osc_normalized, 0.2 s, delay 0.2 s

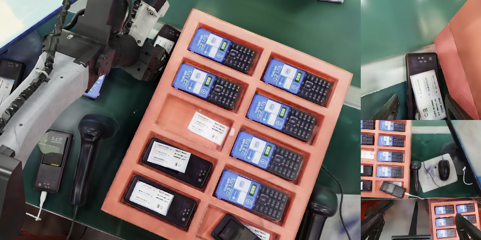R 277 -248 322, 48 -2 -88, -2 -100 1, 93. L 577 140 25, 48 -32 -82, -31 -93 18, 61. Camera 282 -24 815, 23 8 -97, 34 -94 0

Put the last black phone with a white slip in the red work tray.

[0.000, 0.000, 0.000, 0.000, 0.000, 0.000, -1.00, 0.000, 0.005, -0.005, 0.000, 0.000, 0.000, -0.30]
